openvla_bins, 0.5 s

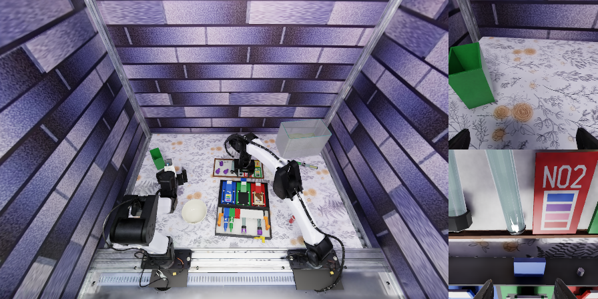R 100 136 965, -1 73 68, 100 5 -4, 52. L -264 107 937, -18 -49 86, 98 -10 14, 94. Camera 886, 0 -65 -76

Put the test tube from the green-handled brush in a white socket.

167 117 127 141 154 168 141 128 128 128 128 128 128 255
